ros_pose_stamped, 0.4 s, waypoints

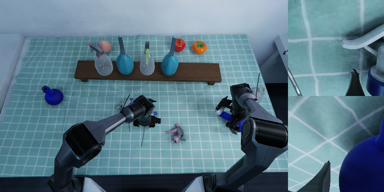R 259 -454 42, -32 -35 -88, 75 -67 -1, 99. L 264 -8 19, -4 2 -100, -10 -100 -2, 46. Camera 22 -18 857, 43 1 -90, -1 -100 -2
right_pose: {position: {x: 0.2589, y: -0.4537, z: 0.0417}, orientation: {x: 0.885, y: 0.397, z: -0.225, w: 0.098}}
right_gripper: {position: 0.0992}
left_pose: {position: {x: 0.2643, y: -0.0084, z: 0.0186}, orientation: {x: -0.999, y: 0.048, z: 0.019, w: 0.010}}
left_gripper: {position: 0.0458}

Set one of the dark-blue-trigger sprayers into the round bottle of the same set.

right_pose: {position: {x: 0.2605, y: -0.4541, z: 0.0363}, orientation: {x: 0.885, y: 0.396, z: -0.225, w: 0.098}}
right_gripper: {position: 0.0576}
left_pose: {position: {x: 0.2689, y: -0.0099, z: 0.0186}, orientation: {x: -0.999, y: 0.044, z: 0.013, w: 0.004}}
left_gripper: {position: 0.0008}
